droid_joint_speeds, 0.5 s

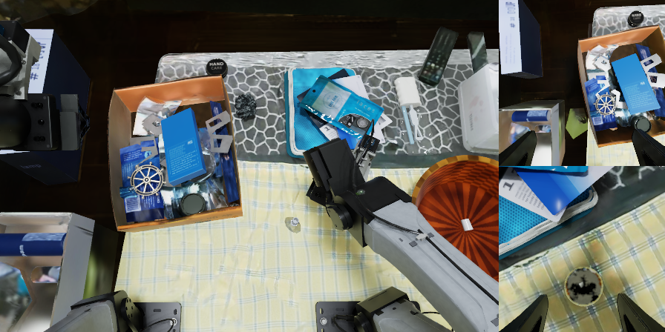R joints 24 72 38 -38 22 49, 248 -188 61, 41 -23 -88, -47 -88 1, 68. L joints 13 77 95 -82 6 12, 277 275 295, 46 0 -89, -1 -100 0, 92. Camera 52 -2 719, 35 0 -94, -1 -100 0

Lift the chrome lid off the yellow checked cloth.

[0.03, 0.03, -0.05, 0.08, 0.02, 0.04, 0.27, 0.00, 0.00, 0.00, 0.00, 0.00, 0.00, 0.00]
